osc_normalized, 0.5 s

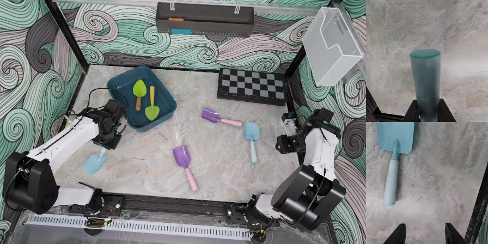R 242 -421 132, 24 5 -97, 17 -99 -1, 46. L 224 290 108, 11 28 -95, -26 -92 -30, 21. Camera -110 -36 893, 50 2 -87, 6 -100 1

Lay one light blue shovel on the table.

[0.000, 0.000, 0.000, 0.000, 0.000, 0.000, 0.01, 0.006, 0.059, -0.310, 0.025, -0.076, 0.180, 0.99]
